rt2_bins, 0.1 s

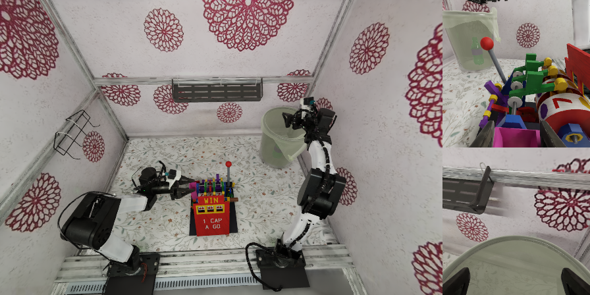R 555 -431 352, 95 26 -14, 27 -96 2, 94. L 273 69 175, 8 -99 -8, -100 -8 1, 44. Camera -116 -46 884, 65 -3 -76, -4 -100 0

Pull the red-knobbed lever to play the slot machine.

0 128 128 128 128 128 128 2 129 129 129 128 127 128 137
